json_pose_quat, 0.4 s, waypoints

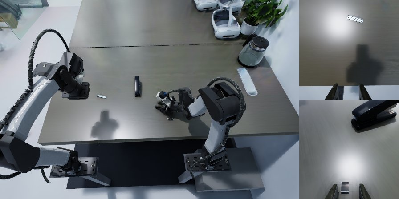R 312 -99 13, 37 78 -50, 90 -43 0, 30. L 265 252 200, 26 -1 -96, -1 -100 0, 28. Camera -150 -26 833, 52 -2 -85, -4 -100 1
{"right": {"position": [0.312, -0.099, 0.013], "rotation": [0.267, -0.732, -0.463, -0.422], "gripper": 0.030}, "left": {"position": [0.265, 0.252, 0.200], "rotation": [0.002, 0.991, -0.003, 0.133], "gripper": 0.028}}

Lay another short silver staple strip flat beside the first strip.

{"right": {"position": [0.311, -0.099, 0.023], "rotation": [0.267, -0.727, -0.465, -0.429], "gripper": 0.004}, "left": {"gripper": 0.027}}
